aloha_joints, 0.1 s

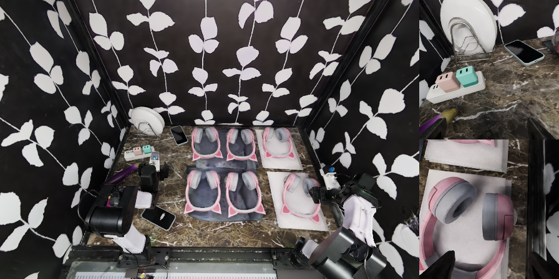R joints -43 66 45 -43 -22 -43, 236 -436 134, 56 0 -83, 7 -100 4, 80. L joints -2 93 22 51 -13 11, 392 321 97, 92 17 -35, 9 -97 -24, 91. Camera -109 58 897, 64 -1 -77, 0 -100 2
[-0.041, 1.629, 0.382, 0.893, -0.223, 0.184, 1.00, -0.746, 1.150, 0.778, -0.752, -0.393, -0.748, 0.87]

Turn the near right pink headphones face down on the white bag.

[-0.041, 1.629, 0.382, 0.893, -0.223, 0.184, 1.00, -0.746, 1.151, 0.778, -0.753, -0.395, -0.748, 0.87]
